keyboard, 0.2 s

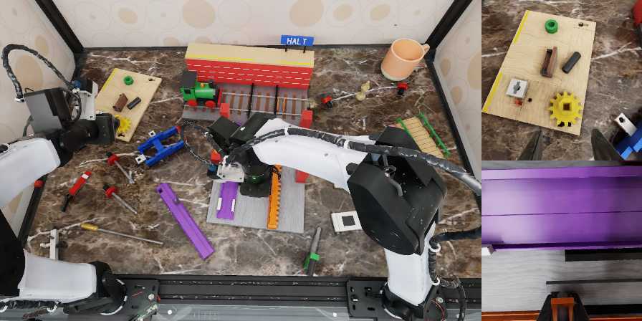R 27 674 254, 11 99 0, 13 -2 99, 17. L -360 612 407, 5 72 69, 100 -1 -6, 46. Camera 702, -2 90 44, 100 3 0

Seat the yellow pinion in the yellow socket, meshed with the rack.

R> r1 j2 x17 L> x1
